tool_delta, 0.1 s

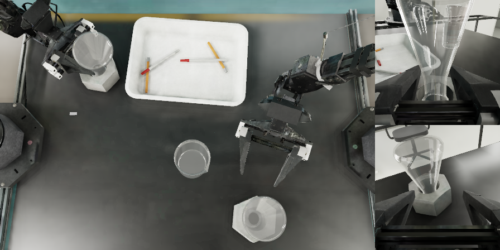R 144 711 86, -34 20 -92, -92 12 37, 67. L -224 731 351, 83 -8 -56, -56 -3 -83, 39. Camera 813, -1 96 26, 100 1 0

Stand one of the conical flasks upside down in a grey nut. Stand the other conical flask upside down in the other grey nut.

R497551456481473518501 L501500498499500501461
